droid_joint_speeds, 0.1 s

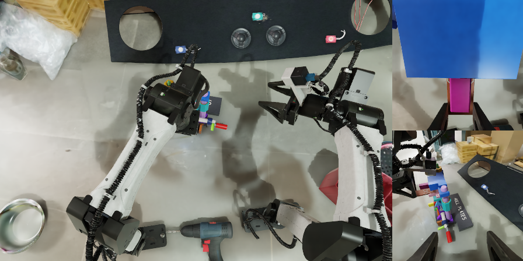R joints -25 78 71 -51 -66 -56, 329 -214 296, 57 74 -35, 79 -62 -1, 59. L joints -35 104 103 -79 -4 -16, 311 28 205, 18 -3 -98, -32 -95 -3, 30. Camera 87 17 829, 30 -5 -95, -15 -99 0

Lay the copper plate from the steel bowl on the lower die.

[0.00, 0.00, 0.00, 0.00, 0.00, 0.00, 0.36, 0.01, 0.10, 0.12, -0.02, 0.00, 0.01, 1.00]
